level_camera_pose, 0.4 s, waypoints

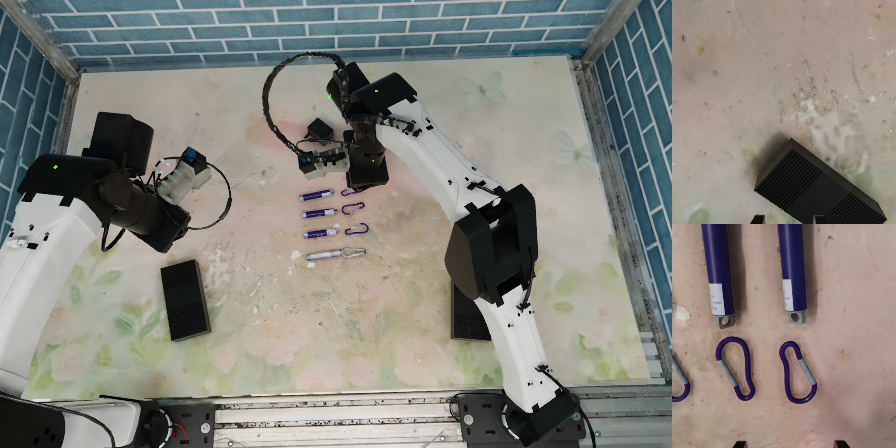R 29 761 371, -12 99 0, -13 -2 99, 37. L -265 671 242, 9 99 14, 82 1 -57, 21. Camera 828, -1 94 34, 100 2 0
R507690343488599500487498599037 L434668311509599514582501443021

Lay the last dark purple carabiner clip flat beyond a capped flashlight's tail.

R503677327483599499502501600047 L434668311509599514582501443020
